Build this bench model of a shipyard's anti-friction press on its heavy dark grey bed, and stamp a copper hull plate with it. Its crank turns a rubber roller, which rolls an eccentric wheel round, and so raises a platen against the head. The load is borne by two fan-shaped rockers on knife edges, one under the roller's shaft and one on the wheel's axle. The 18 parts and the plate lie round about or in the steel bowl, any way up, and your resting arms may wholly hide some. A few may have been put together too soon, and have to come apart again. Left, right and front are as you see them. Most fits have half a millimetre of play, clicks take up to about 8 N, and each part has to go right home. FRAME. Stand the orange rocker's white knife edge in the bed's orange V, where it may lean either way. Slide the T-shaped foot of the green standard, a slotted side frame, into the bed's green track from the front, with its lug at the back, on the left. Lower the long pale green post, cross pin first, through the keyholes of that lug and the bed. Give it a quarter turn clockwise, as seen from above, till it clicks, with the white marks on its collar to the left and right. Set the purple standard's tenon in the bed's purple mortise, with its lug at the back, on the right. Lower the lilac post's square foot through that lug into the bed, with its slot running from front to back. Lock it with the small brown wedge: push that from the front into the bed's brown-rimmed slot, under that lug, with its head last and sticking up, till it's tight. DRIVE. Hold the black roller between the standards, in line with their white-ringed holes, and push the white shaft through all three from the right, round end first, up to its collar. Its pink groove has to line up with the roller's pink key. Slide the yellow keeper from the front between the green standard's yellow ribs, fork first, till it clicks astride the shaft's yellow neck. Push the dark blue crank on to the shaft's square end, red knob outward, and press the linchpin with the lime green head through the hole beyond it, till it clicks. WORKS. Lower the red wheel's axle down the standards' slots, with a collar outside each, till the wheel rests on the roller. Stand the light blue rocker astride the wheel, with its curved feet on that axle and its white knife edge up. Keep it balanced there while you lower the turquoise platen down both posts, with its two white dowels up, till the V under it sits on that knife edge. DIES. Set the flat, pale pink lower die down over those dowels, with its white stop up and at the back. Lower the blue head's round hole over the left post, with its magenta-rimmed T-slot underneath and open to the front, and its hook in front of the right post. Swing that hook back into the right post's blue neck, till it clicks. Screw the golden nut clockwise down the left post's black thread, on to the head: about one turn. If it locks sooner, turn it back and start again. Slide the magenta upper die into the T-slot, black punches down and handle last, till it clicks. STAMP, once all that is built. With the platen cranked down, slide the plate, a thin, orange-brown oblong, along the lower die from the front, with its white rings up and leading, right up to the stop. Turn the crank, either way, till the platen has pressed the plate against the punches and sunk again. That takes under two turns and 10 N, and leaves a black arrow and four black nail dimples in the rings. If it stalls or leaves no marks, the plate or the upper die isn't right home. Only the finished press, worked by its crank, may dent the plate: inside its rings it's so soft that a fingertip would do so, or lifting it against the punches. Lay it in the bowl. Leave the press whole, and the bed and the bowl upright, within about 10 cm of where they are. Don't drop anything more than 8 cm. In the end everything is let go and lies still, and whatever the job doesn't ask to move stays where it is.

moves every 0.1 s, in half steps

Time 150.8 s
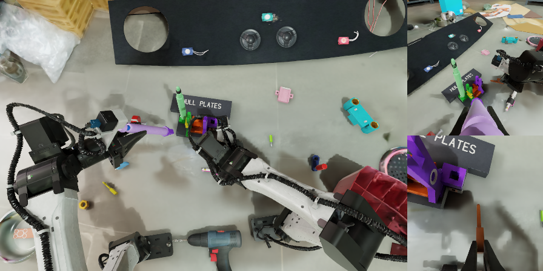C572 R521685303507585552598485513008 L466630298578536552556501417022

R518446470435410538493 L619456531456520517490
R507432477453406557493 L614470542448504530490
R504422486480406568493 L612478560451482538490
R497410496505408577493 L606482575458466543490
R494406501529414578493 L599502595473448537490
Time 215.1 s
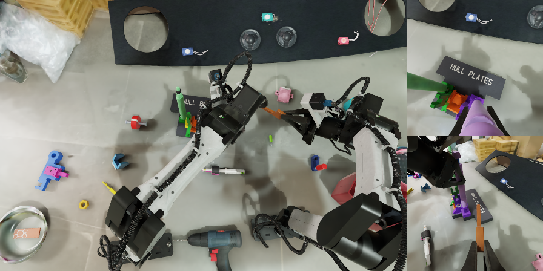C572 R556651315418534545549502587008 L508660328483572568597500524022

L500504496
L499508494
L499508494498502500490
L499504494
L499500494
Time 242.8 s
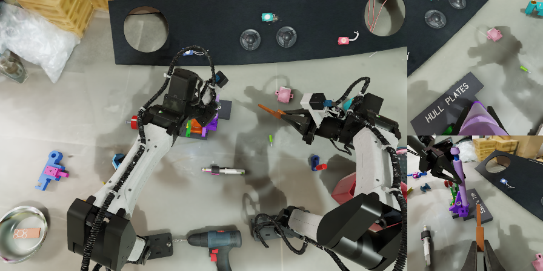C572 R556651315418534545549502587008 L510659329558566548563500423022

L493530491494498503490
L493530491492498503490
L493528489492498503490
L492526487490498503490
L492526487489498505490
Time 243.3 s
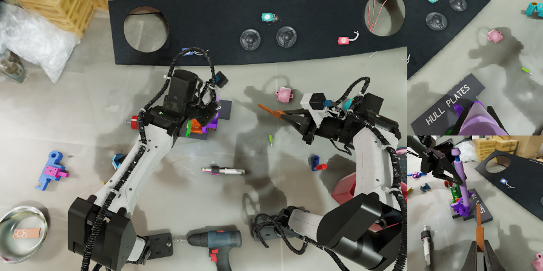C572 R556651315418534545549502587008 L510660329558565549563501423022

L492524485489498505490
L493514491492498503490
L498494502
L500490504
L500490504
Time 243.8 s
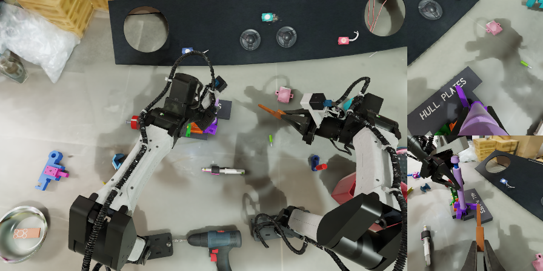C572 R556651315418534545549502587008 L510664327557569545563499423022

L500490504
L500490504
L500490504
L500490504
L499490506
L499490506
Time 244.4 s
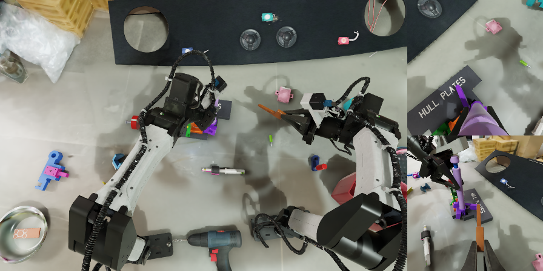C572 R556651315418534545549502587008 L509664326557569544564497423022

L501490506
L501490506
L501490506
L501490506
L501492506
L502492504
L502494504
L502494504
L503496508506500499490
L505498513508500497490
L505506511508500497490
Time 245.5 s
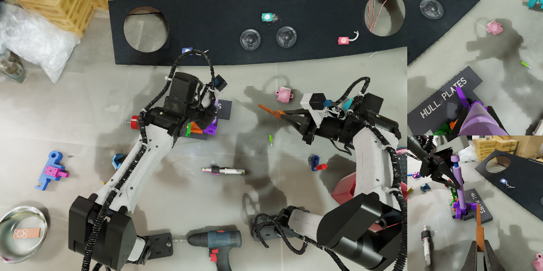C572 R556651315418534545549502587008 L509663327556569546564499423022

L503516506
L500530500500500500490
L497544492494500503490
L495548491494500503490
L495552491492500503490
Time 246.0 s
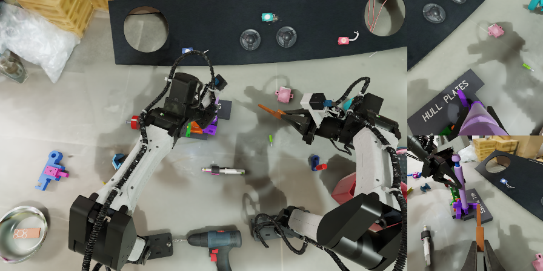C572 R556651315418534545549502587008 L510664328557567547564500423022

L497558492492500503490
L497558494494500503490
L495558489492500503490
L494556485489500505490
L494550485489500505490
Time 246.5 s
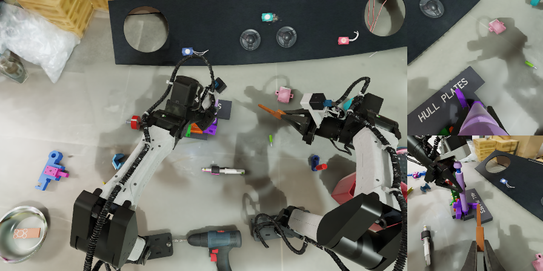C572 R556651315418534545549502587008 L509667328556568547565499424022

L494546485491500505490
L494544485491500505490
L494544485491500505490
L494544485491500505490
L494544485491500505490
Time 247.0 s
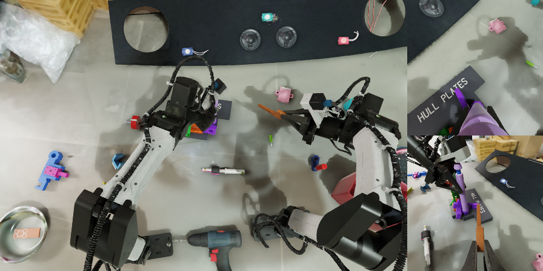C572 R556651315418534545549502587008 L509668328556568547565500424022

L494538485491500505490
L494530485489502505490
L494528485489502505490
L494526485489500505490
L494526485489500505490
L494526487489500505490
L494526487490500503490
L495524487492500503490
L495522489492500503490
L495522489492500503490
L495522489492500503490
L495522489492500503490
L495522489492500503490
L495522489492500503490
L495522489492500503490
L495522489492500503490
L495522489492500503490
L495522489492500503490
L499514494496500502490
L500506498498500500490
L502502498500502500490
L502496500502502498490
L502498500500502498517
L502498498500502498517
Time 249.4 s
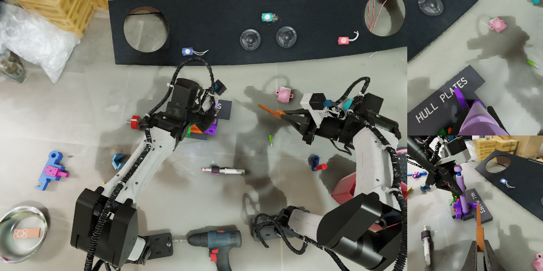C572 R556651315418534545549502587008 L509670328556569546565499424030

L502498498500502500515
L505482507506500497500
L503484506
L503484506
L494478497502502498500
L483474488500502500500
L473460477
L466442466
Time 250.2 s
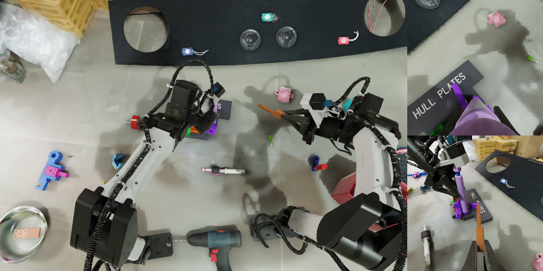C572 R556651315418534545549502587008 L508671325555571544564498423037

L465434472504500497500
L474428481511500493500
L493426495515502492500
L502426502519504490500
L507428509522504489500
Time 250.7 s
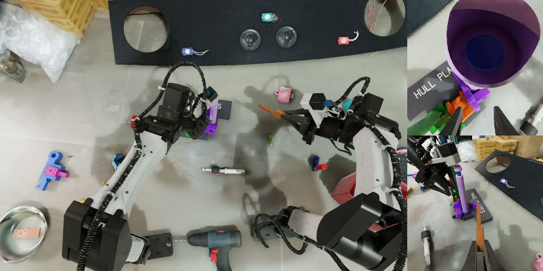C572 R556651315418534545549502587008 L502671321552575541566495425037

L509426511522504489500
L508426513522504489500
L508424513522504489500
L508430513522504489500
L508446515517502490500
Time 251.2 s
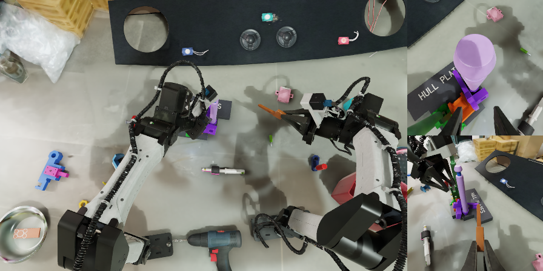C572 R556651315418534545549502587008 L502666320555572543565497424037

L508464517513502494500
L506480517508500497500
L504486515506500499500
L503494510
L501500506
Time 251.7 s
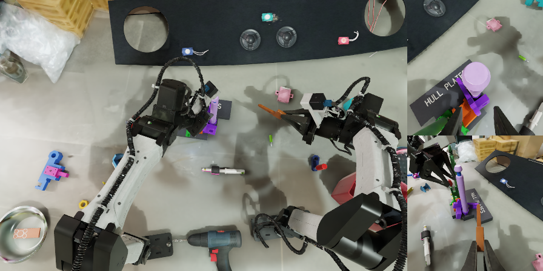C572 R556651315418534545549502587008 L503661322557568546564499423037

L500506502
L500506502
L500508500
L500508500
L500508500
L500508500
L500506500
L500506500
L500506500
R513516522492510487493 L500506500
R527532542483518476493 L500506500
R533560575477540461493 L500506500
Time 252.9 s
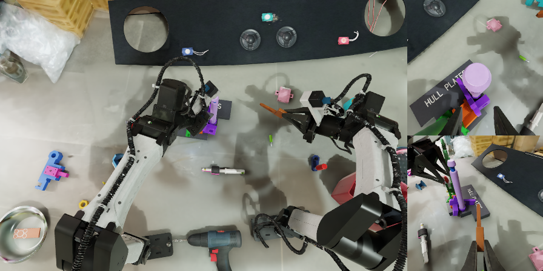C572 R558654318422541547553503585008 L504662322557568546564499423037

R532582601474556450493 L498504500
R521582609487578456493
R519566609504594466493
R516540601530602488493
R514510602554604505493
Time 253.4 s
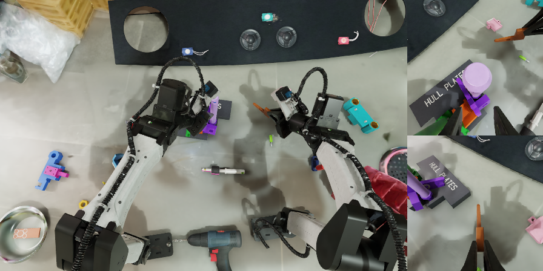C572 R554677328453563562580501561008 L504662322557568546564499423037

R504518583558592519493
R494526570559580529493
R490542549545556524493
R490560531530538518493
R502546520519526508493
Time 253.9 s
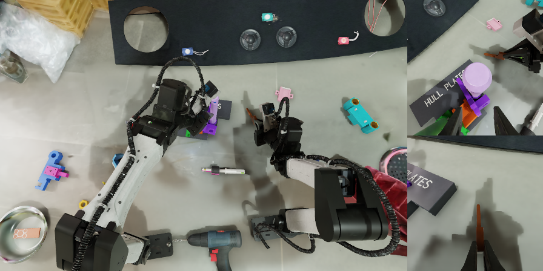C572 R548698329468556576593505535008 L503662322557568546564499423037

R511514524518518502493
R513494522516514500492
R510492513512512497492
R511492509510512497492
R511492509508512497492
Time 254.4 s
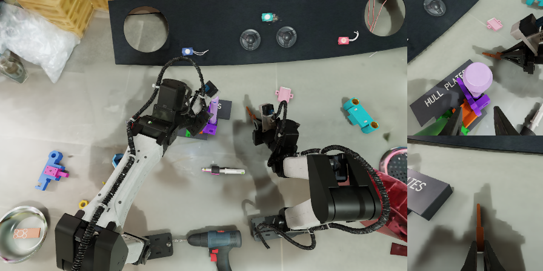C572 R548700331470553579594505533008 L503662322556568547564499423037

R511490509508510497492
R511490509508510497492
R511490507508508497492
R507490507508506499492
R503490506506504499492
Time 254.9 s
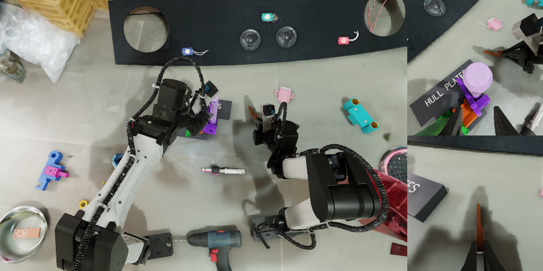C572 R550700331474552581596503529008 L503662322556568547564499423037

R499490506
R498492504
R500496504
R498496502
hold
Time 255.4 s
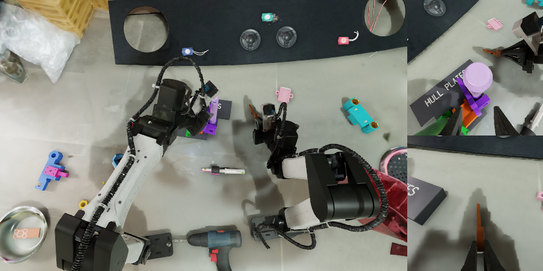C572 R550699332475551583596502528008 L503662322556568547564499423037

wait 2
R500500502
R500502502502498500492
R500508502
R500514500500498500493
R502512498498500500521
R502506498498500500521
R502502498500500500517
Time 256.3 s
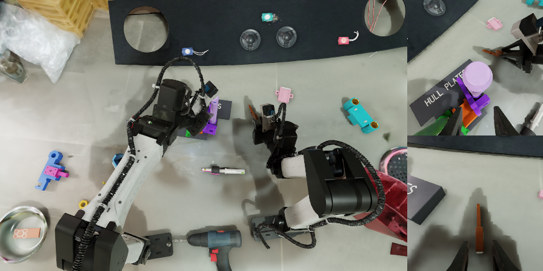C572 R550701332475551583596502528027 L503662322556568546564499423037

hold
hold
R502504498
R504506484496498500500
R506506470492498499500
R510496453492496499500
